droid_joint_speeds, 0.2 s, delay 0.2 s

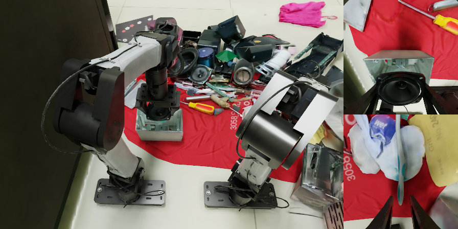R joints -40 76 41 -46 -4 -26, 183 -291 50, 17 -4 -99, -23 -97 0, 35. L joints -19 81 61 -71 0 -17, 216 80 119, 0 1 -100, -3 -100 0, 79. Camera -241 16 705, 60 3 -80, 3 -100 -2

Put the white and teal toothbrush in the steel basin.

[0.00, 0.08, -0.07, 0.15, 0.00, 0.00, 0.62, 0.01, 0.08, -0.27, 0.35, 0.00, 0.01, 0.31]
